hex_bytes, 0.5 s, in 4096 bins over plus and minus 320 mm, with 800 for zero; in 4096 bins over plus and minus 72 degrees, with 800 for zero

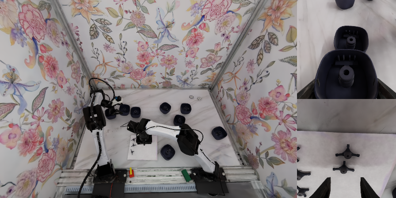R -25 869 324, 3 100 1, 100 -3 3, 47. L -215 824 581, 80 59 7, 10 -3 -99, 83. Camera 910, 0 77 64, 100 0 0

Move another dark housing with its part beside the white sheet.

AD2A527D18458A75C400D7CB81182C7F17FE7EF3BD
